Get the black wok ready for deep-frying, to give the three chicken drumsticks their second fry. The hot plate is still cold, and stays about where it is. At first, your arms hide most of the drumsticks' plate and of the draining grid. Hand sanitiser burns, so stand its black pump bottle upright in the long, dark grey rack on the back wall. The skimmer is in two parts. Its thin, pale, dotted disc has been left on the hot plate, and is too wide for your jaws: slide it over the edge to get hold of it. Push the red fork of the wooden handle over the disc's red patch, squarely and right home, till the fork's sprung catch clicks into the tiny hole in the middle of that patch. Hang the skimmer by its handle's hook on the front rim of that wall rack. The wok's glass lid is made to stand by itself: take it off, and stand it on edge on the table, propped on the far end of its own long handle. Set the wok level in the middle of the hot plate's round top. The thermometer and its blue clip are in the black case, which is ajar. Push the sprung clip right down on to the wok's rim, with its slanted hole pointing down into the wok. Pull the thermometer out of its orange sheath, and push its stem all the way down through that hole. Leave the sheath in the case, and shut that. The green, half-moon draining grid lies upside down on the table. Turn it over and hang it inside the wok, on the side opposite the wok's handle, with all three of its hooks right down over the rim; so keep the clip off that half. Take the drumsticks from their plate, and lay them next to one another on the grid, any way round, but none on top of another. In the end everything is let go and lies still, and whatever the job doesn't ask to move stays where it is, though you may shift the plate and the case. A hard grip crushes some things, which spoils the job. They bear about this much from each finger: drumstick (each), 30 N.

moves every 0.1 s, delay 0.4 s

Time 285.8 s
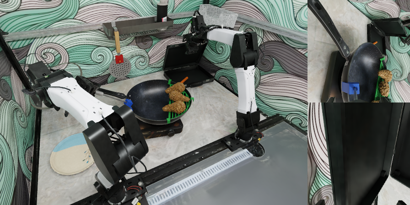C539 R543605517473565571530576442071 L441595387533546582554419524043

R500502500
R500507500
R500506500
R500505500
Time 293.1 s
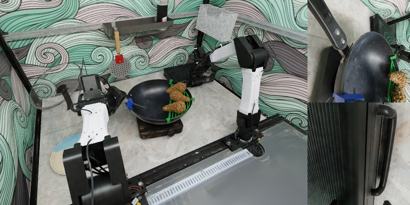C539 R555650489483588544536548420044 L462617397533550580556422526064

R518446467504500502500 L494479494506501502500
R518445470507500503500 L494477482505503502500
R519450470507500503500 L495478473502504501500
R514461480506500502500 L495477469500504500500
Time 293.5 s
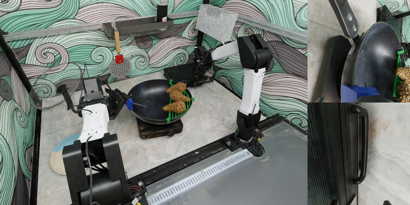C539 R558646480486592536537539416044 L463619397534552579556422528064

R509471490505500502500 L496478470498504499500
R506481497504500501500 L496481474498504498500
R505483499504500501500 L497483480498503498500
R504482500505500501500 L498486486499502498500
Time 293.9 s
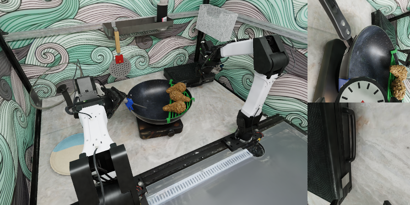C539 R561636472484591539537542417044 L460612392533548581558422523064

R505482501505500502500 L498487490
R504483501505500502500 L498488494
R503486501504500501500 L497490495499500499500
R502492501 L497491497
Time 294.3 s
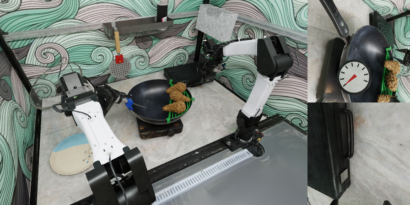C539 R562635470484591539537542417044 L456604385533548581558422523064

L497492497
L496491497500499499500
R500500502 L496491498
R500499502 L497493498
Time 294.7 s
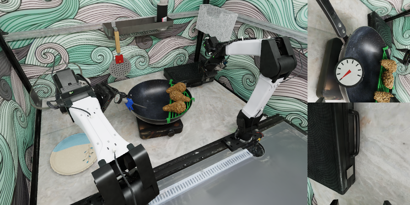C539 R563630470483589542536546419044 L456601383533548581558422523064

L498495499
R500499502 L499497499
hold
R500499502 L500498500
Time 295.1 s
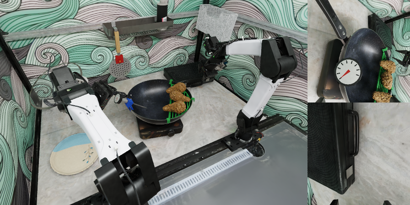C539 R563630469483589542537545419044 L454598382531548582558422523064

L499497500
L499498501
hold
hold
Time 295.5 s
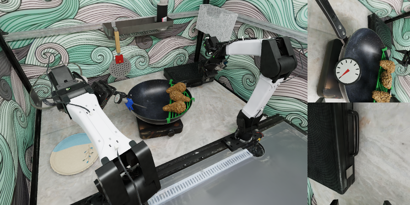C539 R563630469483589542537545419044 L454598382532548581558422524064

hold
hold
hold
hold
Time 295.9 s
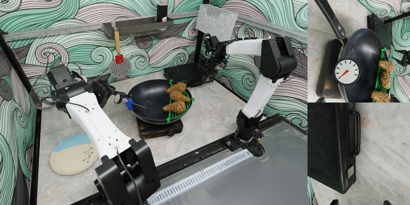C539 R563630470483589543536546419044 L454598382532548582558422523064

hold
hold
hold
hold
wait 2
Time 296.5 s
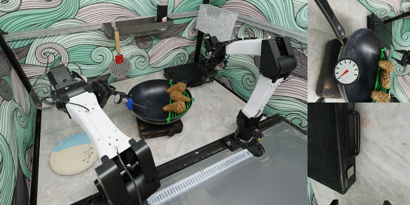C539 R563630470483589542537546419044 L454598382532548582558422523064

hold
hold
hold
hold
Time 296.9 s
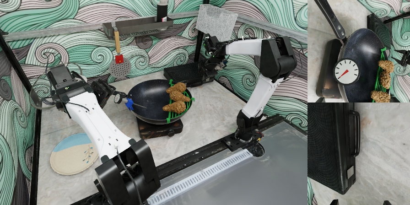C539 R563630470483589542537546419044 L454598382532548582558422523064

hold
hold
hold
hold
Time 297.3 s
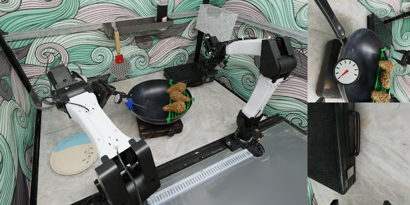C539 R563630470483589542537546419044 L454598382532548582558422523064

done
